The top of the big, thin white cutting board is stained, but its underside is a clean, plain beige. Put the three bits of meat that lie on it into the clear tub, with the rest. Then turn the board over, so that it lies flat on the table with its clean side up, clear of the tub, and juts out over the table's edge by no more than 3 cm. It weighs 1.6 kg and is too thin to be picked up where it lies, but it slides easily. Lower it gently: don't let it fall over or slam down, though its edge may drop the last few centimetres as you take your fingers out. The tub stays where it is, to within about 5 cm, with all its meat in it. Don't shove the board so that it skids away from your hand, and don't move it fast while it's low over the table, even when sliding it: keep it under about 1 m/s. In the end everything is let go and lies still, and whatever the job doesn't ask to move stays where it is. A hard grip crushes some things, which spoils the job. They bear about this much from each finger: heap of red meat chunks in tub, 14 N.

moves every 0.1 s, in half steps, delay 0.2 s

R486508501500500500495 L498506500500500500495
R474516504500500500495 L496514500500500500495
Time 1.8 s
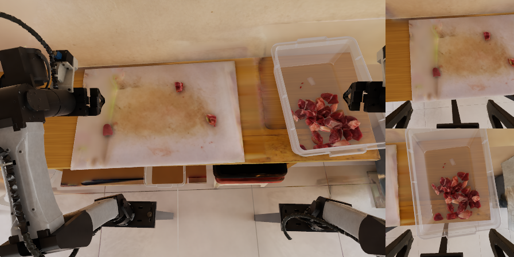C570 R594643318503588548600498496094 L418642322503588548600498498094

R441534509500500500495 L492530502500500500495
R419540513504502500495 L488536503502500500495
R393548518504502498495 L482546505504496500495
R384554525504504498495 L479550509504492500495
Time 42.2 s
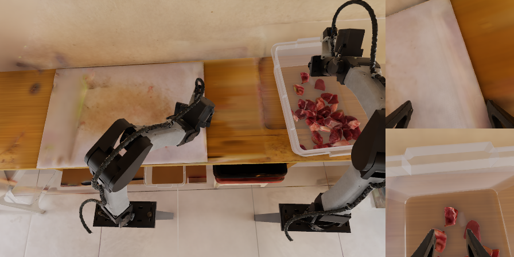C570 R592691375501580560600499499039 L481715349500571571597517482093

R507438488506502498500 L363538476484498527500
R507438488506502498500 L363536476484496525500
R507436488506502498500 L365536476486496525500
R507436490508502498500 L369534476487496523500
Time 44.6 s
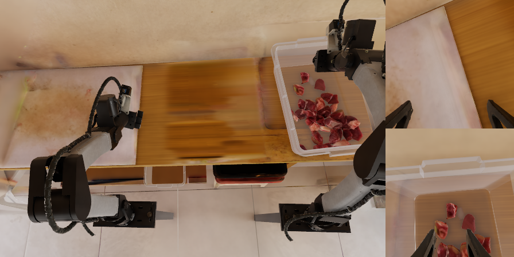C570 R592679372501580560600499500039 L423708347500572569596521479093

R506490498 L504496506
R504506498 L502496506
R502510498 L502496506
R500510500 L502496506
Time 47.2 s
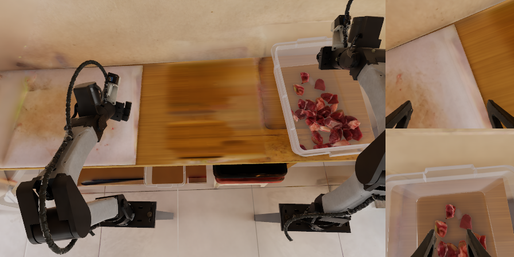C570 R592675371502578562600499499039 L418691348501572569595521476093

L500504498
L500506498
L500506498
L500506498
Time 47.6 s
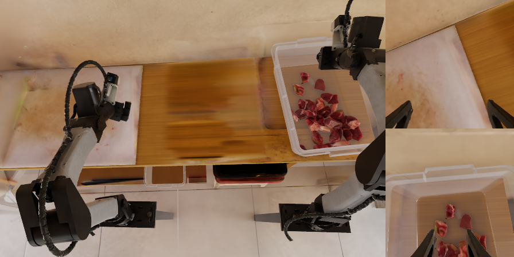C570 R592675371502578562600499499039 L418691348501572569595521477093

hold
hold
hold
hold
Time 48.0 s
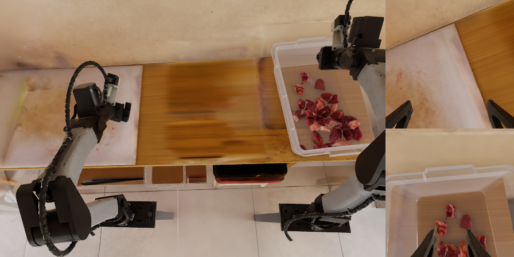C570 R592675371502578562600499499039 L418691347501572569595521476093

L503502516
L506506530
L514514563
L516514595
L526510634508498500500
L527510656510496503500
L528516668510494503500
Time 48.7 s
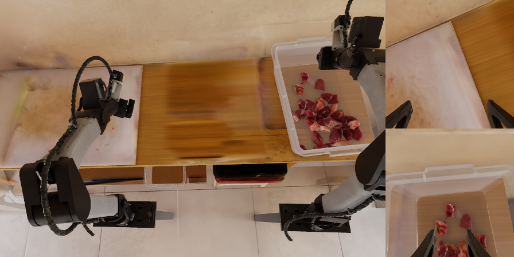C570 R592675371502578562600499499039 L421697357504575566595519473093

L528520668510494503500
L522538634508494500500
L516554599508494500500
L509556555504494500500
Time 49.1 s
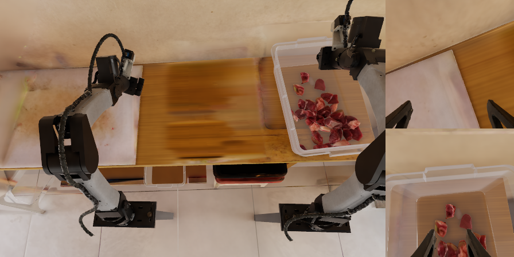C570 R592675371502578562600499499039 L425703382504574567594520473093

L506548534504494500500
L504528526508494500500
L504518526510496501500
L503524520508496500500
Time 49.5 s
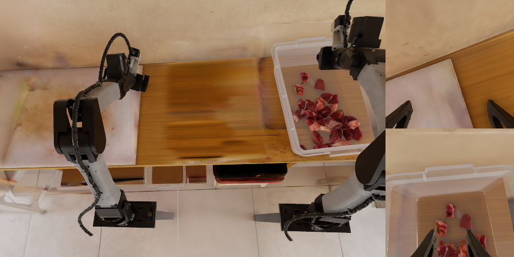C570 R592675371502578562600499499039 L426712386503575566595519474093

L501538514
L496538508
L490530503
L482522503
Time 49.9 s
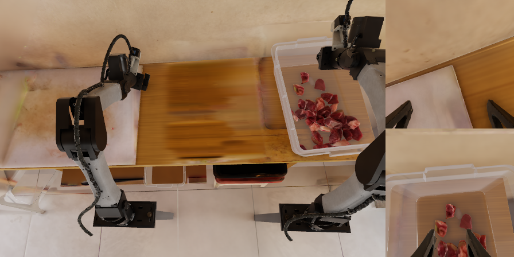C570 R592675371502578562600499499039 L426714388503572569595520475093

L476518503
L466520502
L464522502
L466524498496498502500
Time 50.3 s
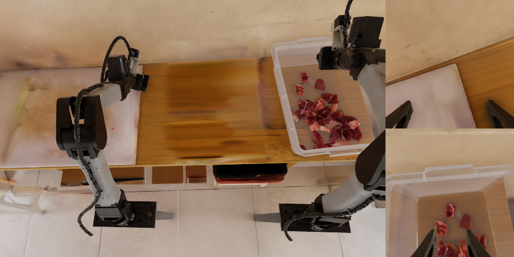C570 R592675371502578562600499499039 L423714388502572570595520477093

L468526498496496502500
L470528496494496502500
L460530494492492504500
L446532493492490506500
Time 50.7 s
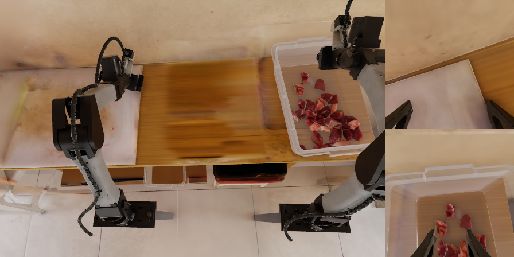C570 R592675371502578562600499499039 L420715388503572570595519477093

L434534490490486507500
L418534489489484509500
L407536486487480513500
L397536488487482513500
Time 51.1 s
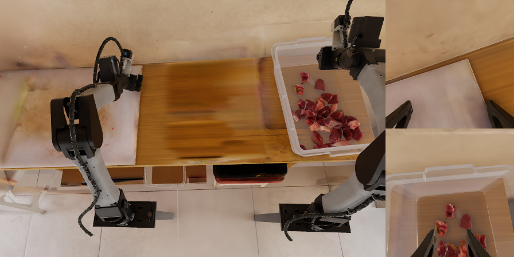C570 R592675371502578562600499499039 L418715388505572570596516476093

L393534488487482513500
L391536486487486513500
L411538485487492509500
L486524495492506506500
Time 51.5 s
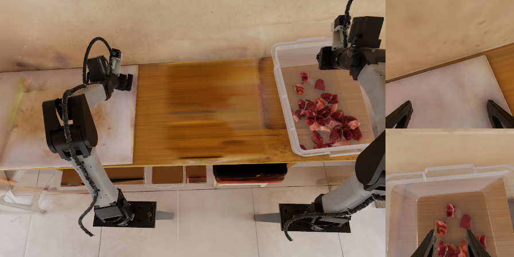C570 R592675371502578562600499499039 L403714388498571570597519484093

L540508502496516504500
L542482502496514504500
L538458500496512504500
L516418499494508502500
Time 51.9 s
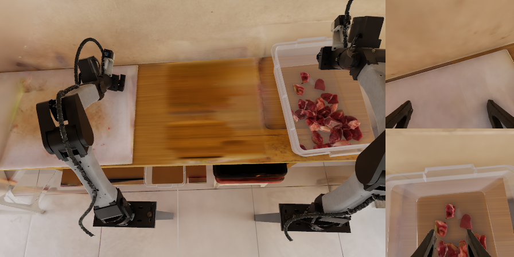C570 R592675371502578562600499499039 L402714388499571570596520481093

L490376503
L471360510
L464368506
L476422495
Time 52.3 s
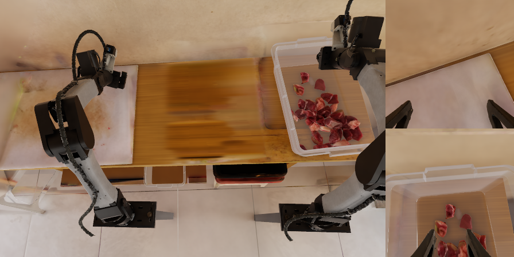C570 R592675371502578562600499499039 L403702389501573569595520477093

L493470490
L509494488494504500500
L510492497
L508486500
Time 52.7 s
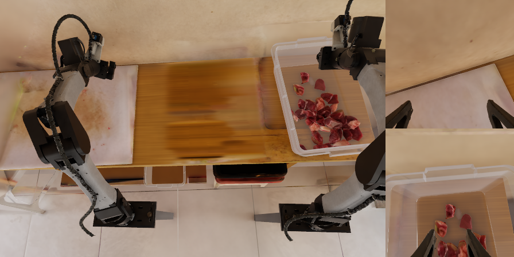C570 R592675371502578562600499499039 L399694389500573568595520478093

L508486502
L506484504
L504484504
L502482506
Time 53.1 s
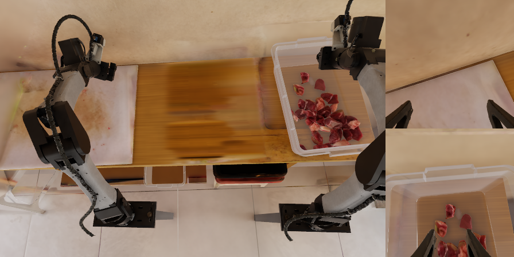C570 R592675371502578562600499499039 L399694388501574567595520477093

L500482506
L500484506
L500490504
hold
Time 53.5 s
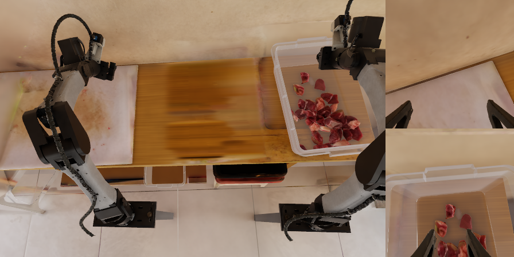C570 R592675371502578562600499499039 L399693388501573568595520477093

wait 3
L512508501
L524514499
L550526501
L570540498
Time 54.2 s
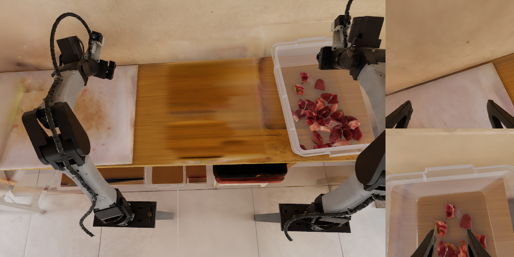C570 R592675371502578562600499499039 L400692389501572569595521476093

L588560495
L594570498500494500500
L570576500502490500500
L544582503502488500500
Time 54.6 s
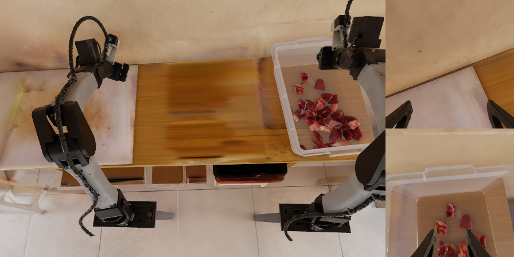C570 R592675371502578562600499499039 L416698388505573568594520471093

L510582503502486500500
L490588501498486502500
L484588497494488502500
L486580495494490502500
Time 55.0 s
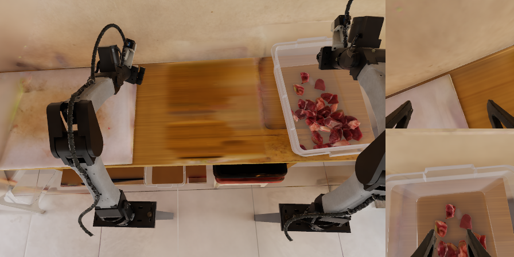C570 R592675371502578562600499499039 L424704389505571571594521472093

L485578491494490500500
L485580489494492500500
L481576489492492500500
L475568486492492502500
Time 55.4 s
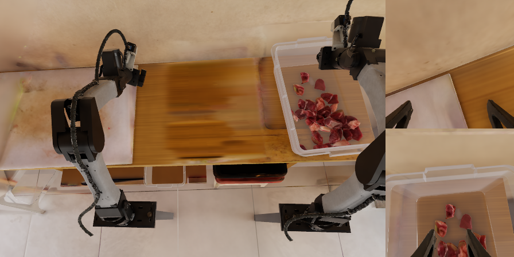C570 R592675371502578562600499499039 L424708390504570571594521474093

L465558486492492502500
L457554485492492502500
L453554485490494501500
L455558483490496501500
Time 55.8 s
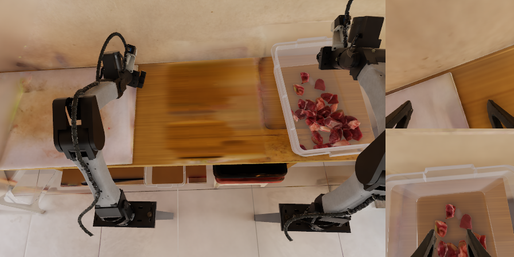C570 R592675371502578562600499499039 L421710391503569572595521475093

L457558483490494501500
L459560482488494501500
L459558482488492501500
L457558481488490501500
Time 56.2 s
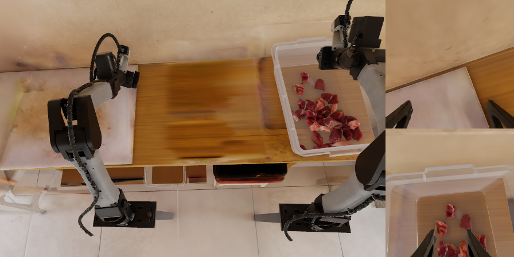C570 R592675371502578562600499499039 L415711390500570572595522478093

L453558481488490501500
L449558481486488503500
L443558481486488503500
L439554480486486505500
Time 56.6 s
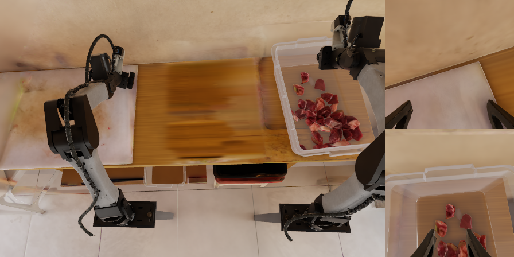C570 R592675371502578562600499499039 L409712389498570571596522481093

L437550482488488503500
L435548484488492503500
L433546486490494503500
L431546486490496501500
